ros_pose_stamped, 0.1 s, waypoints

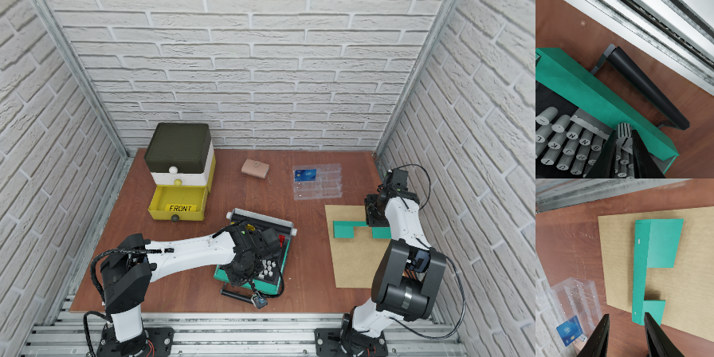R 355 -415 121, 40 -4 -92, -92 1 -40, 36. L 159 2 66, 0 1 -100, -49 87 1, 19. Camera -124 -56 905, 63 -1 -78, 0 -100 1
right_pose: {position: {x: 0.3552, y: -0.4147, z: 0.1206}, orientation: {x: -0.686, y: 0.698, z: -0.159, w: 0.130}}
right_gripper: {position: 0.0363}
left_pose: {position: {x: 0.1587, y: 0.0023, z: 0.0660}, orientation: {x: -0.251, y: 0.968, z: 0.005, w: 0.002}}
left_gripper: {position: 0.0188}

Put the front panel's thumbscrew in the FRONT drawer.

right_pose: {position: {x: 0.3553, y: -0.4143, z: 0.1203}, orientation: {x: -0.685, y: 0.700, z: -0.157, w: 0.127}}
left_pose: {position: {x: 0.1583, y: 0.0015, z: 0.0661}, orientation: {x: -0.461, y: 0.887, z: 0.004, w: -0.001}}
left_gripper: {position: 0.0042}
